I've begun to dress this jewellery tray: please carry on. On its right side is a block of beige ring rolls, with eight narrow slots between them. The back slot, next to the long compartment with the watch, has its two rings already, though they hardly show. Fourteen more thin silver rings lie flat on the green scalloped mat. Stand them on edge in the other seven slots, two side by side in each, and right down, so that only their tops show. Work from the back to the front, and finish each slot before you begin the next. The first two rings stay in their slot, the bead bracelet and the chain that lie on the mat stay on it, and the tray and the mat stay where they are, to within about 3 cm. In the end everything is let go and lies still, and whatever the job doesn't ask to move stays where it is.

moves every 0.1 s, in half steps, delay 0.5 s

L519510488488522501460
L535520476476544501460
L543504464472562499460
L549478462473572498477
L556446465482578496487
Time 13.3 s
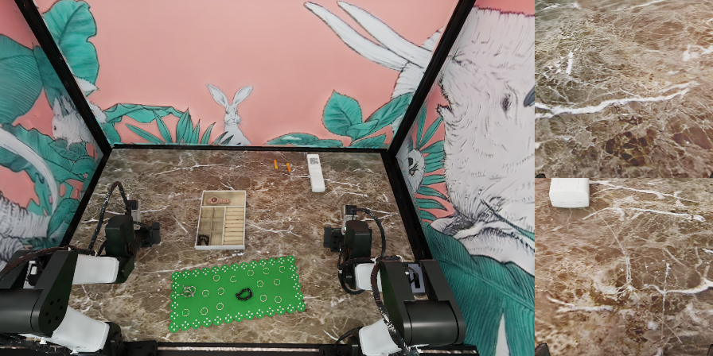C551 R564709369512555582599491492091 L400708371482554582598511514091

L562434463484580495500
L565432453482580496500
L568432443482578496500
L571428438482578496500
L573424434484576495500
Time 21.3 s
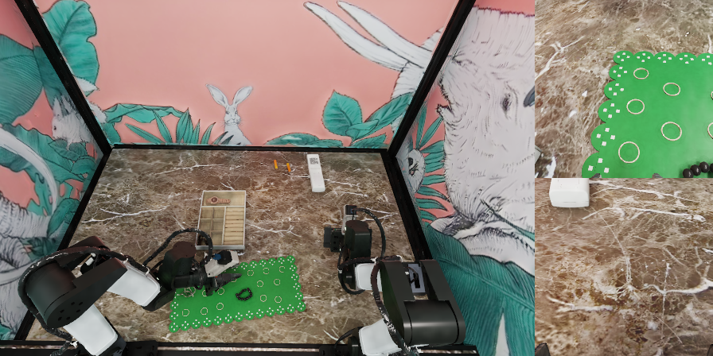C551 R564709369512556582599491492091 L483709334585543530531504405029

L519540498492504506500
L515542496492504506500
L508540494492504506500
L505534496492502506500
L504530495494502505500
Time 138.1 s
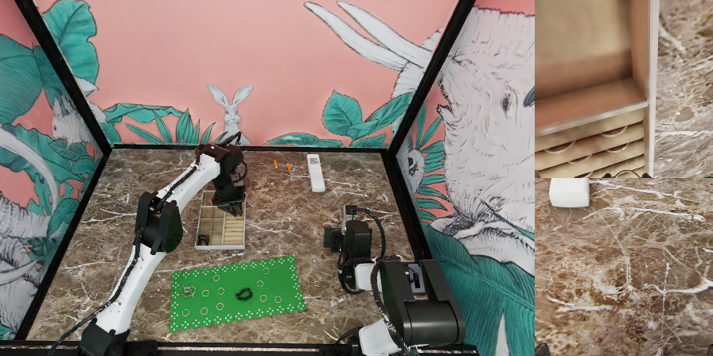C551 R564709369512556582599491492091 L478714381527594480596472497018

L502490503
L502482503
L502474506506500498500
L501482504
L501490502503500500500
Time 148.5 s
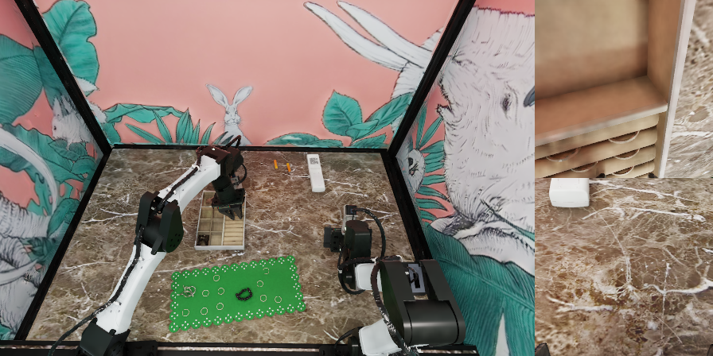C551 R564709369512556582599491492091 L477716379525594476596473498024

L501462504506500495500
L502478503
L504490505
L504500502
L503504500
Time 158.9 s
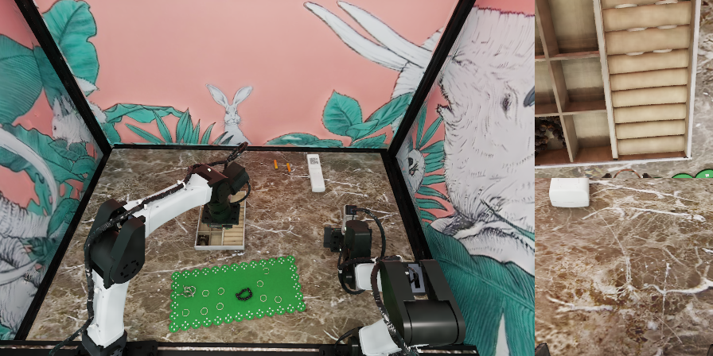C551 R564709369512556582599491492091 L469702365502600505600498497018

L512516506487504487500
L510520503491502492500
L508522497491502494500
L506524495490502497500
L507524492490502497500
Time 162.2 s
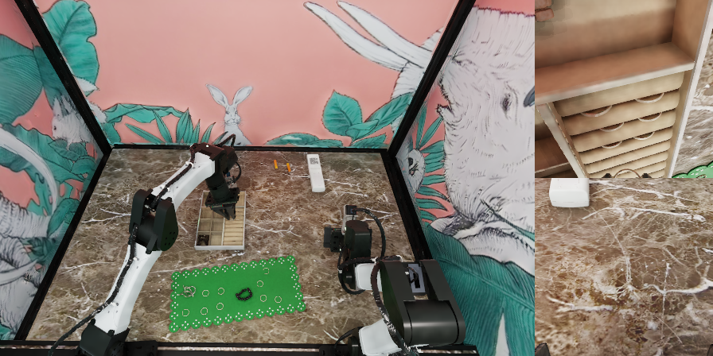C551 R564709369512556582599491492091 L472713377524593474597475498018

L496520495495500504500
L496520495495500504500
L498520497495500504500
L498516497
L499508498
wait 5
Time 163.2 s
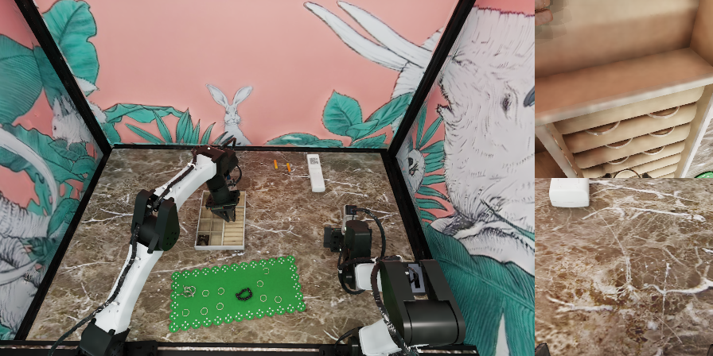C551 R564709369512556582599491492091 L472715376523593471597476499018

hold
hold
hold
hold
L499502498
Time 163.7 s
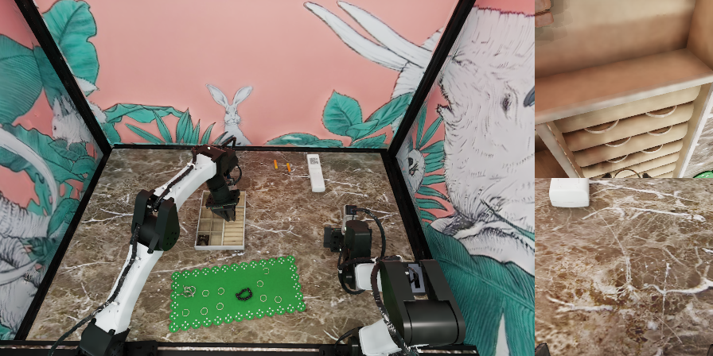C551 R564709369512556582599491492091 L472715377523593472597476499018

L499506498
L499506498
L499504498
L500502500
hold
L500500497498500501500
L499498496
L496498495
L496500495
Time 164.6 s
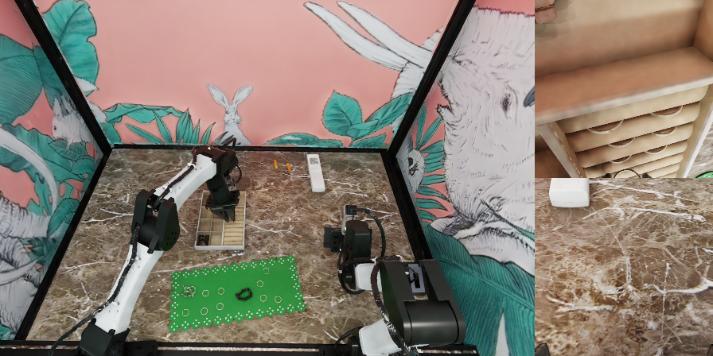C551 R564709369512556582599491492091 L472715376522593471597476499018

L498500497
hold
hold
hold
hold
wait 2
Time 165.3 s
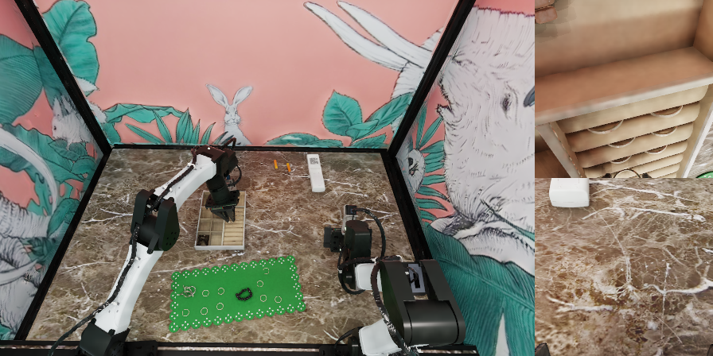C551 R564709369512556582599491492091 L472715376523593471597476499018

hold
hold
L498500497
L499498496497500500500
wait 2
L504500502
L505502504
L505502504
L505502504
L504502505
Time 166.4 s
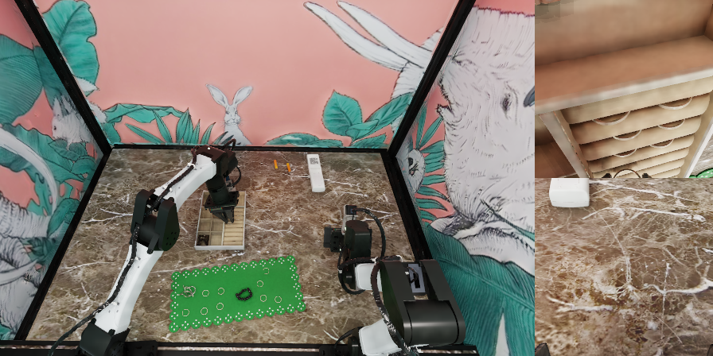C551 R564709369512556582599491492091 L471715375521593469597477499018

L504502505
L505500504
L505500504
L505500504
L504500505
L502500503
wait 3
L501498502
L501496502
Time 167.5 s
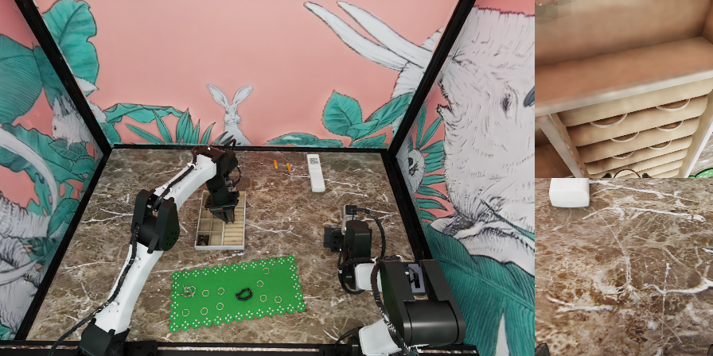C551 R564709369512556582599491492091 L471715375522593469597477499018

L502496503
L501496502502500499500
L500496500
hold
hold
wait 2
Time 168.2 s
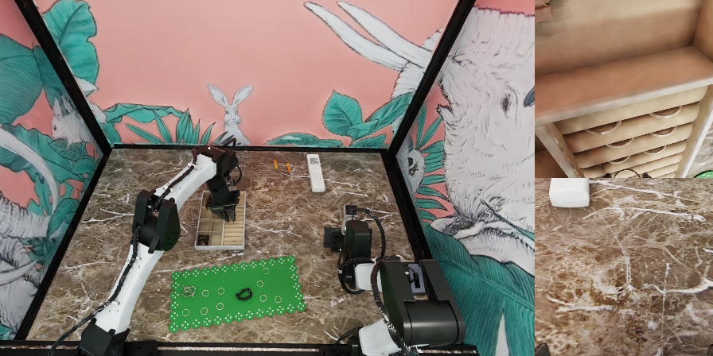C551 R564709369512556582599491492091 L472715376523593470597476499018

hold
hold
hold
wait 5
L498498497
L499498496498500501500
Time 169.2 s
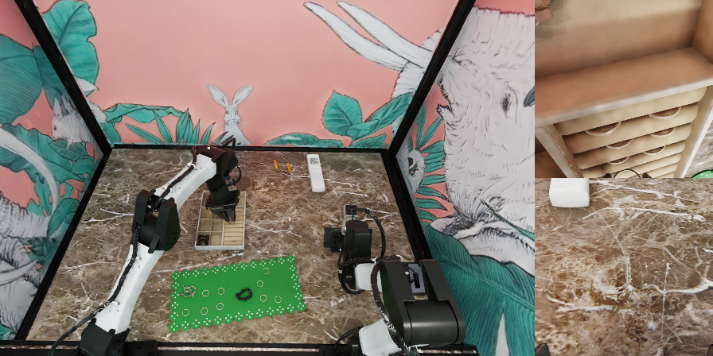C551 R564709369512556582599491492091 L472716376524592470597475500018

L496498495
L496498495
L498500497
hold
hold
hold
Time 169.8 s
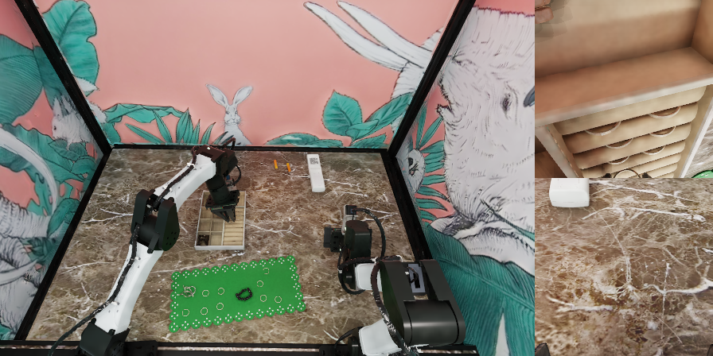C551 R564709369512556582599491492091 L472716376524593471597475499018

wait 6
L500504503
L500506503
L500506500
L500506500
L500506500
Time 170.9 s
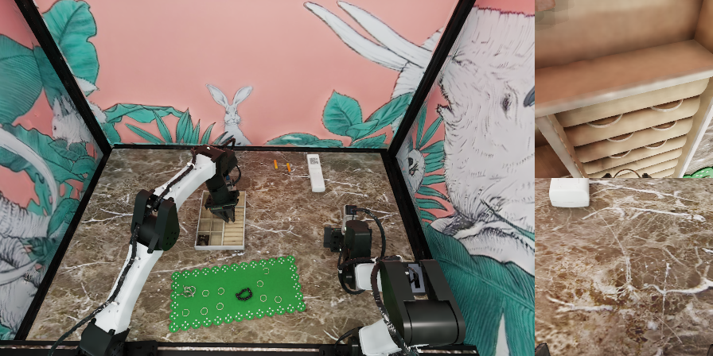C551 R564709369512556582599491492091 L472715376523592470597475500018

L500506500
hold
hold
hold
hold
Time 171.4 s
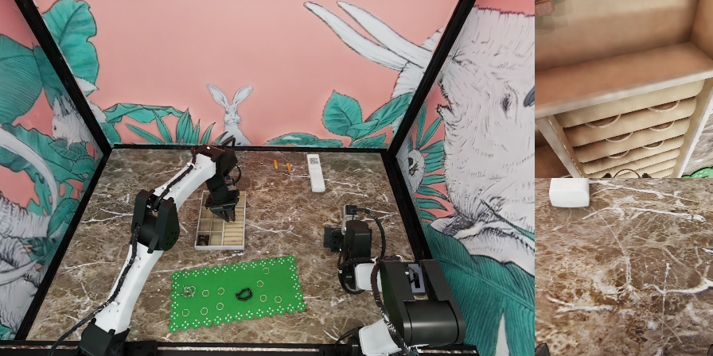C551 R564709369512556582599491492091 L472715376524592470597475500018

L501502502
L502504506
L504504505
L502502503
L501502502
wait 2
L504500502503500498514
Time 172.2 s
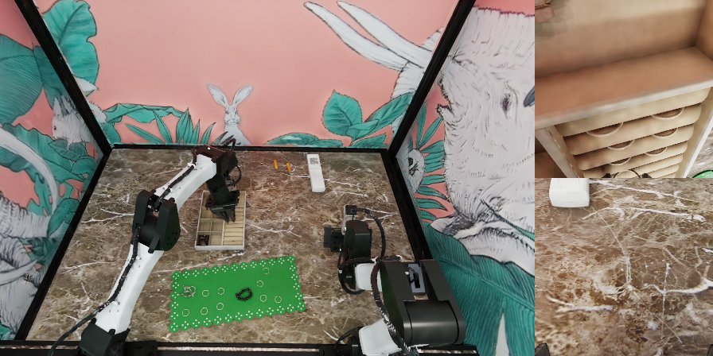C551 R564709369512556582599491492091 L472716376523592470597475500018

L507498500503502498506
L504496502
L497496502
L495482504507500500500
L494470505507500500500
L493464508516496508500
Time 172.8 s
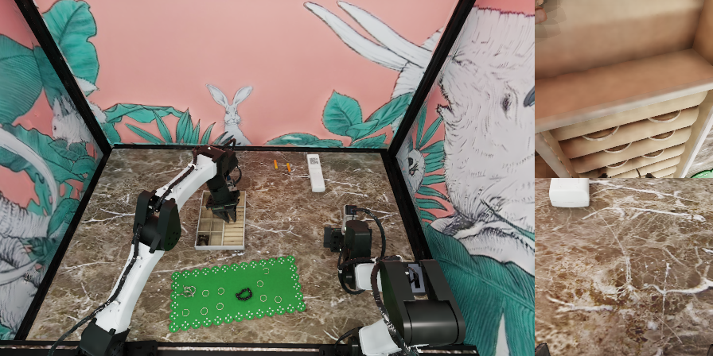C551 R564709369512556582599491492091 L473716376525592469597474500025

L493456510525492516500
L500446497540488530500
L515434486552484538500
L536422465570484542500
L552418453583482540500
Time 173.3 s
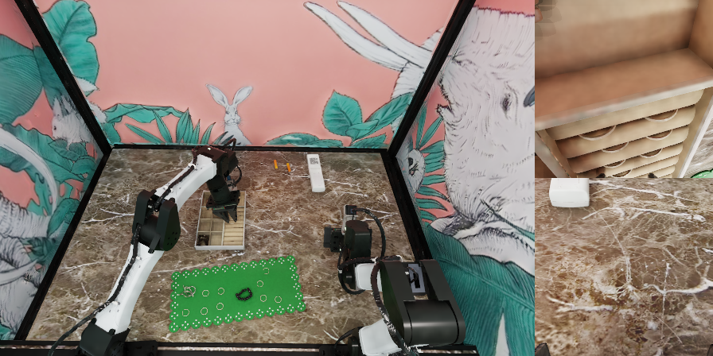C551 R564709369512556582599491492091 L472716376524592470597475500024

L556422432593480530500
L560426427603478520500
L561430421607478502500
L565432420610480486500
L562436413608484470500
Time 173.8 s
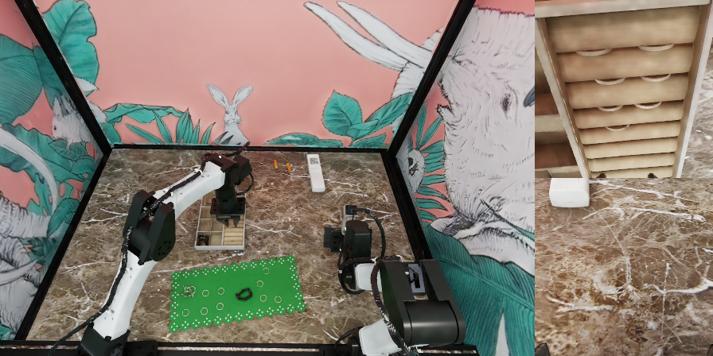C551 R564709369512556582599491492091 L474711367501599490600498499024

L562436407606486457500
L558446408594492448500
L554452409585496443500
L542464423568498448500
L533472435556500455500
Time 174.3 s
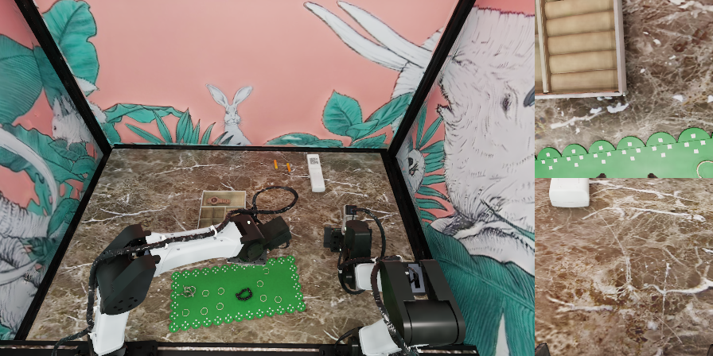C551 R564709369512556582599491492091 L486704341487590542599514500024

L523482457542500466500
L514500469531500479500
L502512483522500493500
L498516491516502501500
L493516510512498506500
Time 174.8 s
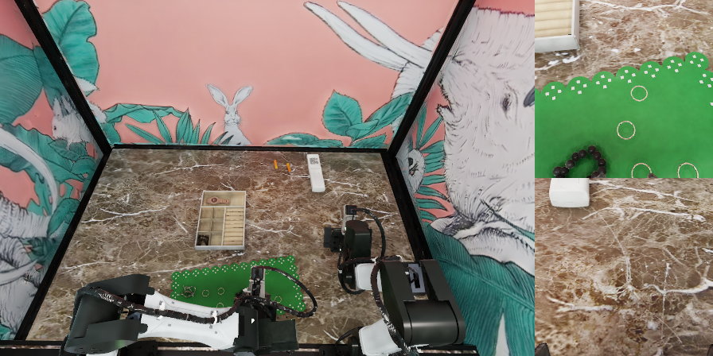C551 R564709369512556582599491492091 L496704315508562578600495493024

L493518523510494507500
L493516528510492507500
L498510527511492504500
L503494523510494500500
L505484516510496497500
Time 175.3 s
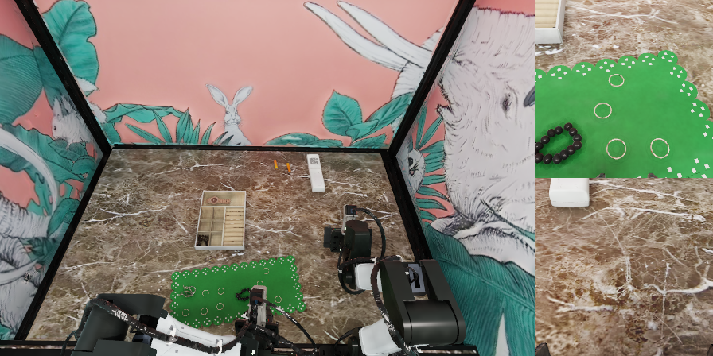C551 R564709369512556582599491492091 L498707309515552584599488490024

L505480514509496496500
L506480511509498496500
L506482511509498496500
L504482512509498496500
L503484510508498497500
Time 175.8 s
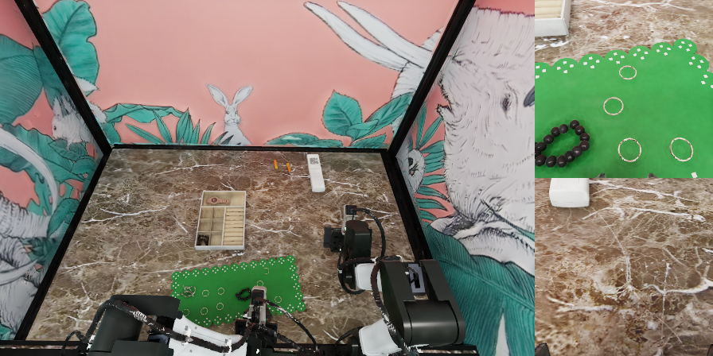C551 R564709369512556582599491492091 L497712311510552585600494492024

L503488508506498498500
L502490503
L501494502
hold
hold
hold
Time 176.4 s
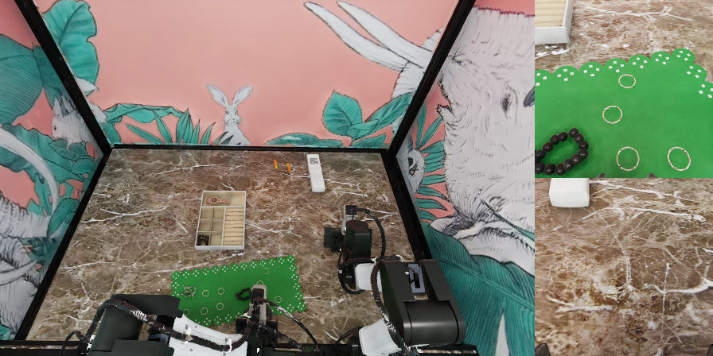C551 R564709369512556582599491492091 L497711312510549587599493493024

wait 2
L499508506500498503505
L501514512500496503505
L502522516499494506500
L503530518499494506500
L502532516500494507500
L503532513500496507500
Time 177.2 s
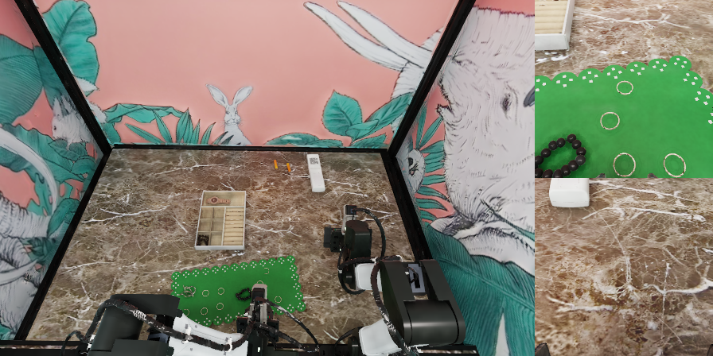C551 R564709369512556582599491492091 L498709312510548587599492493025

L506530511499496506500
L504530509499498506500
L502526506
L501526504499498506500
L503522500
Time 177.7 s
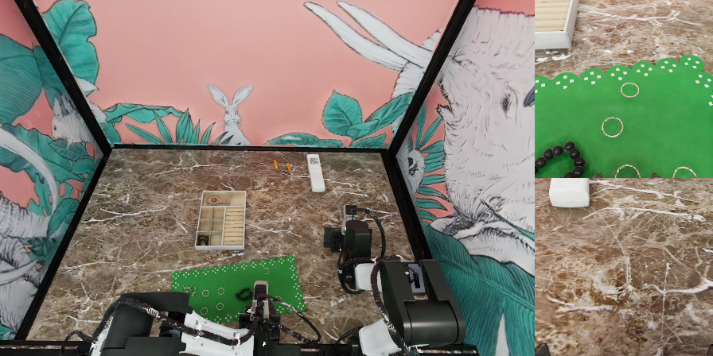C551 R564709369512556582599491492091 L498713316505548588600495497028

L503522500
L500516500
L498512501
L500510500
L500510500
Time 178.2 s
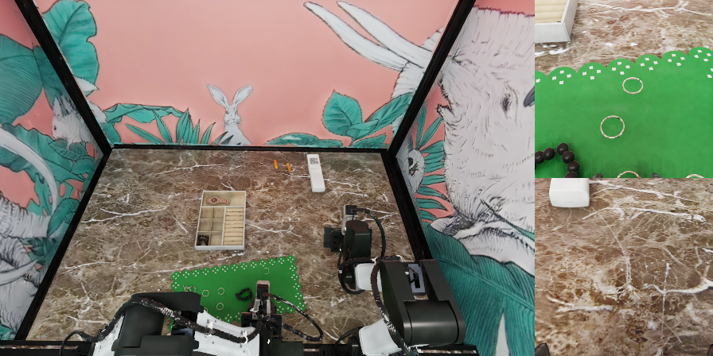C551 R564709369512556582599491492091 L498717317502548588600498499028

L500510500
L500510500
L500508500
L502506499
hold
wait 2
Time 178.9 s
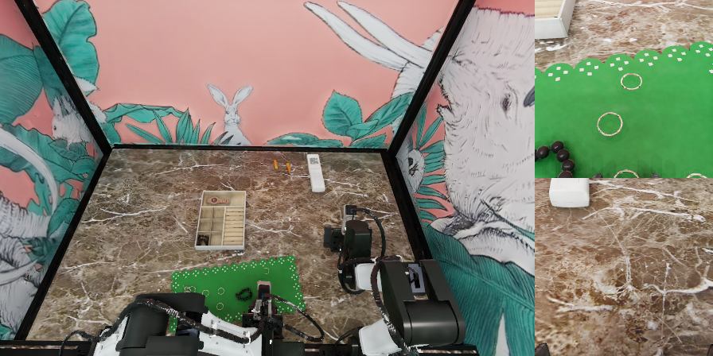C551 R564709369512556582599491492091 L498719317501548588600500499028

hold
L500502500498500501485
L500502500498500501485
L500502500498500501492
hold
hold
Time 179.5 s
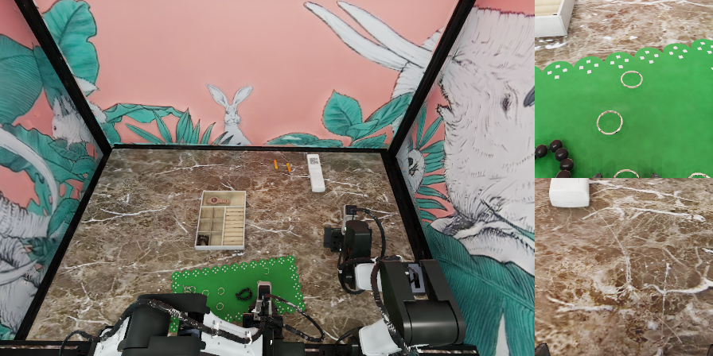C551 R564709369512556582599491492091 L498719317501548588600500499028

hold
L499488498498500501506
L499472498
L496458508493500500500
L493446518487498500500
L483434543471494505500
L477426563457492510500
L468430587438494517500
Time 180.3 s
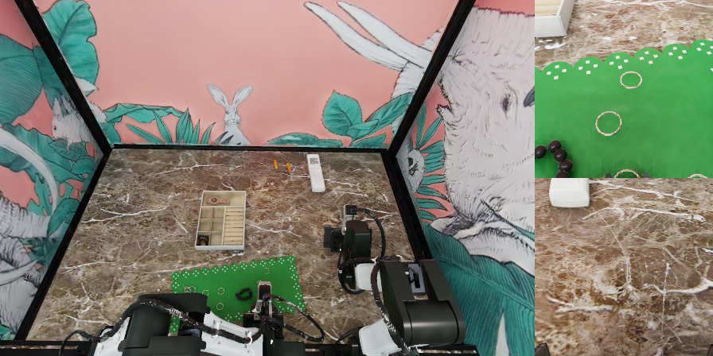C551 R564709369512556582599491492091 L499719317501548588600500499018

L460440599421498522500
L449456594401510522500
L443468584385520517500
L445476567379532499500
L453488554376538486500
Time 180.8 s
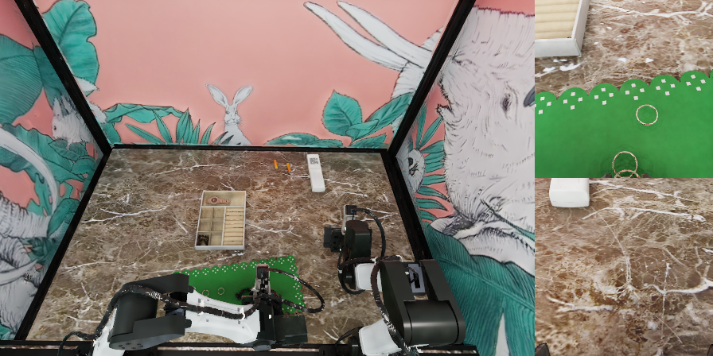C551 R564709369512556582599491492091 L496712326494560580600503506018

L460506540387542470500
L473508533398542455500
L482504526421534449500
L495496526442528446500
L502498519462520456500
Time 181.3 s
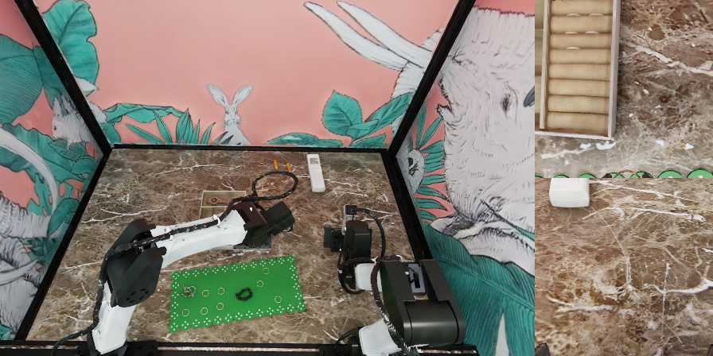C551 R564709369512556582599491492091 L487701356489593535599509508018

L505502516475514467500
L509510506483510478500
L510514503489506486500
L511518492490504493500
L510518490491504494500
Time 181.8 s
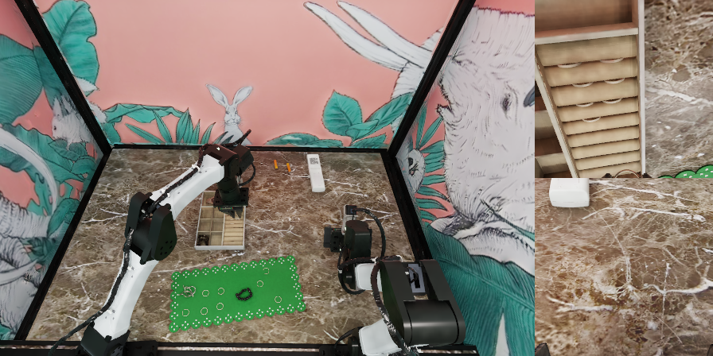C551 R564709369512556582599491492091 L477705375514598489599485498018

L509514488491502494500
L507512487491502494500
L509506488494502495500
L507504490494502495500
L507502490494502495500
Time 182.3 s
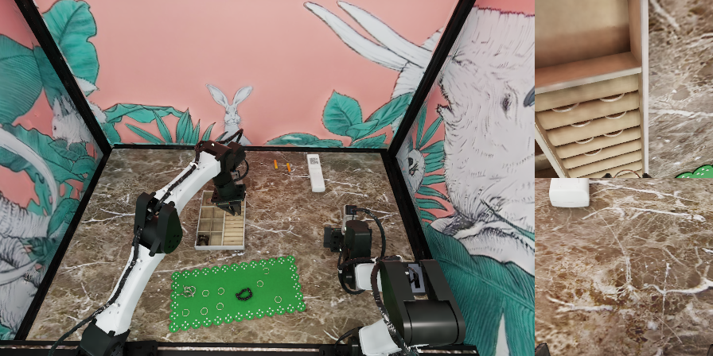C551 R564709369512556582599491492091 L477709379522596481597477497018

L507502490494502495500
L507500490495502494500
L508496491495502494500
L508494491496502495500
L505494494
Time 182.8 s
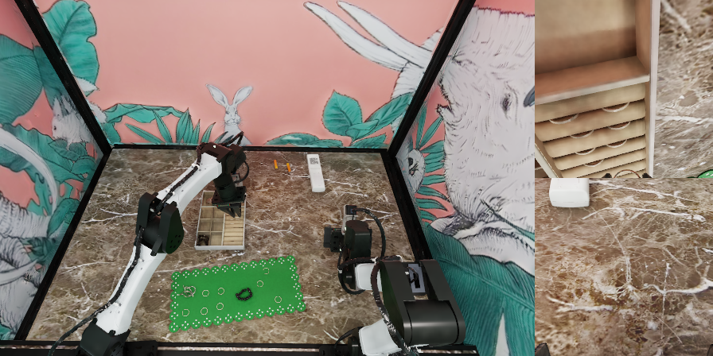C551 R564709369512556582599491492091 L477712378521595479597478497018

L505494496
L503496498
L502496499
hold
hold
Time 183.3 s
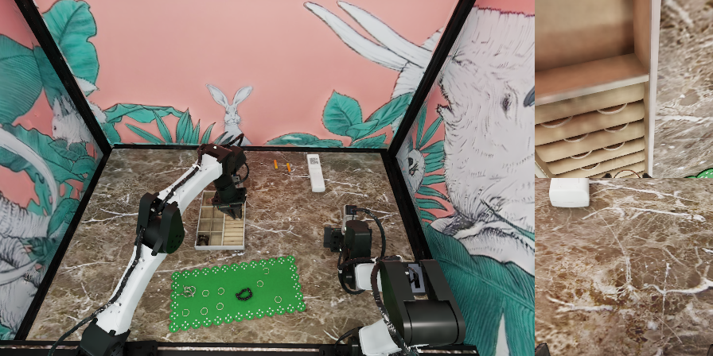C551 R564709369512556582599491492091 L477712377523595477597476497018

L499508498498500501500
L499520496497500502500
L499524496
L498528494494500502500
L498526497
L499522498
L499518498
L499512498
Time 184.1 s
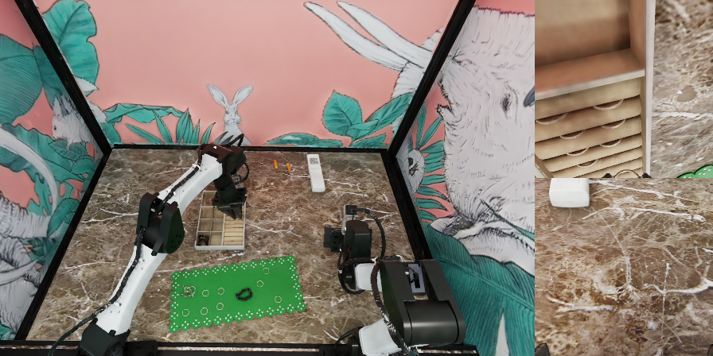C551 R564709369512556582599491492091 L478712377523594476597476497018

L500508500
L500510500
L500508500
L500508500
L500506500
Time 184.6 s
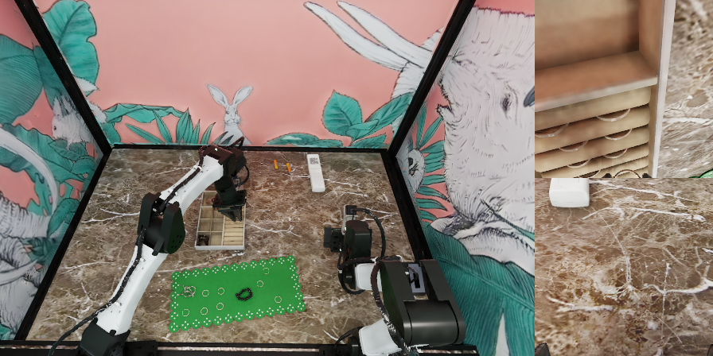C551 R564709369512556582599491492091 L477714376522594474597476497018

L500504500
L499504498
hold
hold
hold
hold
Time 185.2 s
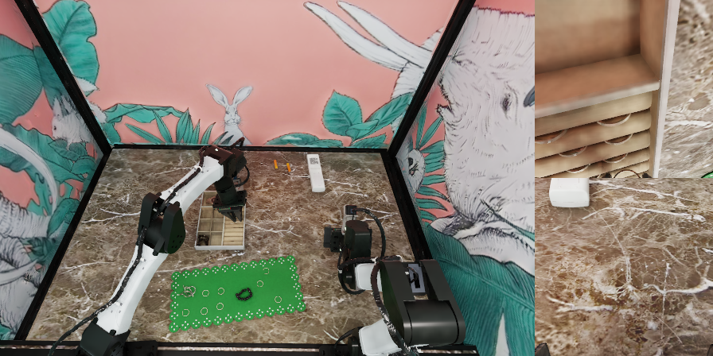C551 R564709369512556582599491492091 L477715376522594474597476498018

hold
hold
hold
L496500501
L496500498
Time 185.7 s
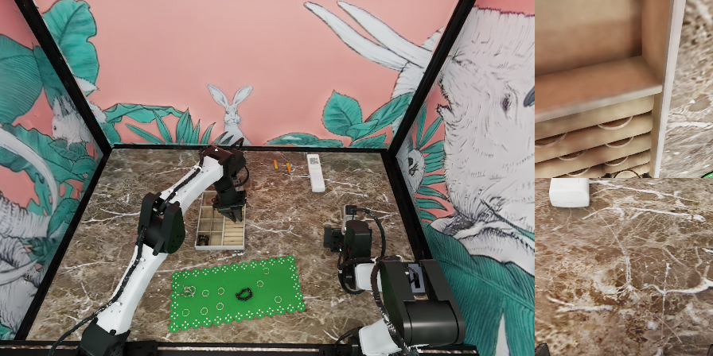C551 R564709369512556582599491492091 L477716376523594473597475498018

L496500495497500502500
L496500495
L496500495
L498500497
L498502497
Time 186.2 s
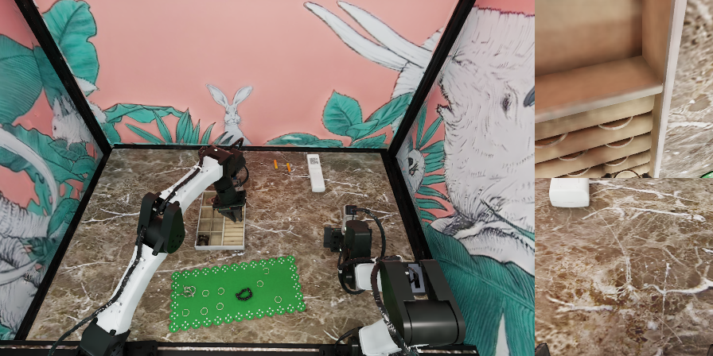C551 R564709369512556582599491492091 L477716376524593473597475498018

hold
hold
L502496499
L502496499
L502496499
hold
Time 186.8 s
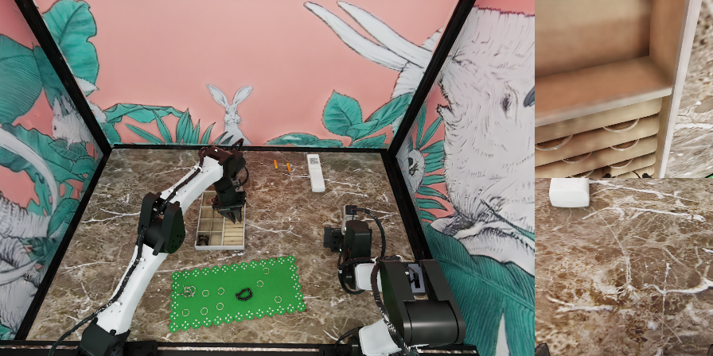C551 R564709369512556582599491492091 L477716376522594473597476498018

L502496499
L502496499
hold
hold
hold
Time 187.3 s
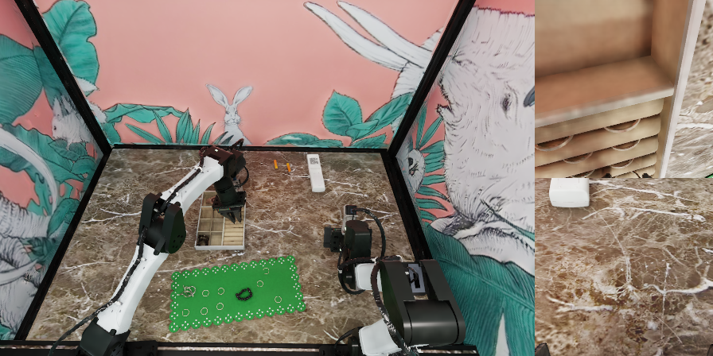C551 R564709369512556582599491492091 L477716376522593472597477498018

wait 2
L502496499502500499514
L501494502502500499506
L498492501
L492492503
L493480508507500500500
L493470510510498497500
L495468506510500497500
L499456506513500497500
L502458509513500497500
